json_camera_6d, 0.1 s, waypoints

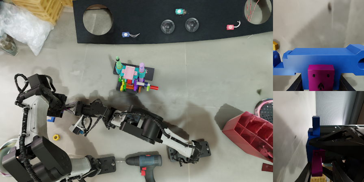R -334 82 738, -99 -11 2, 2 -30 -95, 36. L -368 84 748, -15 29 94, 11 -94 31, 52. Camera 829, 0 -31 -95
{"right": {"position": [-0.334, 0.082, 0.738], "rotation": [-0.111, 0.947, -0.303, 0.019, -0.302, -0.953], "gripper": 0.036}, "left": {"position": [-0.368, 0.084, 0.748], "rotation": [-0.982, -0.150, -0.112, 0.109, -0.945, 0.308], "gripper": 0.052}}

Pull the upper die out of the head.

{"right": {"position": [-0.335, 0.087, 0.746], "rotation": [-0.105, 0.943, -0.316, -0.019, -0.319, -0.947], "gripper": 0.036}, "left": {"position": [-0.368, 0.084, 0.749], "rotation": [-0.983, -0.147, -0.110, 0.107, -0.945, 0.308], "gripper": 0.011}}
